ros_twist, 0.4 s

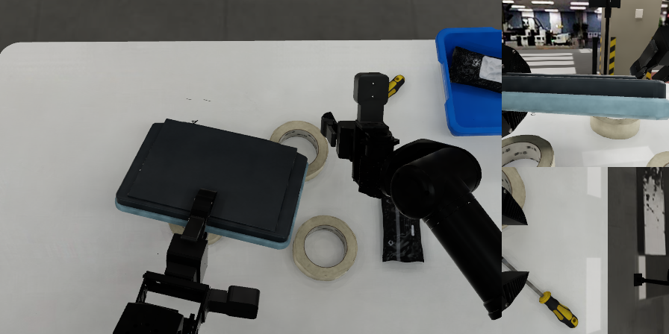R 608 -116 96, 65 9 -75, 7 -100 -6, 51. L 434 131 151, 91 -22 -35, -34 7 -94, 27. Camera 138 58 1154, 33 0 -94, 0 -100 0

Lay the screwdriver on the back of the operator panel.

right_twist: {linear: {x: 0.017, y: -0.067, z: -0.004}, angular: {x: 0.09, y: 0.00, z: -0.56}}
right_gripper: {position: 0.056}
left_twist: {linear: {x: 0.007, y: -0.106, z: -0.036}, angular: {x: -0.06, y: -0.27, z: -0.04}}
left_gripper: {position: 0.000}
